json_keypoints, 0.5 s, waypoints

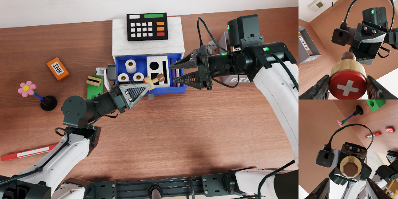R 310 -59 301, 7 92 -37, -58 -27 -77, 39. L 288 30 280, 36 -93 12, -56 -11 82, 37. Camera 72 30 786, 32 -2 -95, -7 -100 0
{"right": {"points": [301.7, -170.4, 345.5, 327.1, -51.6, 323.3, 293.3, -67.4, 277.8]}, "left": {"points": [245.3, 141.6, 265.6, 272.2, 27.4, 303.5, 304.0, 33.5, 256.6]}}

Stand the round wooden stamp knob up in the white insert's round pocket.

{"right": {"points": [298.9, -170.0, 344.3, 322.2, -50.4, 324.4, 288.8, -65.4, 279.4]}, "left": {"points": [245.9, 140.3, 266.0, 283.6, 28.3, 289.3, 294.7, 30.4, 272.8]}}
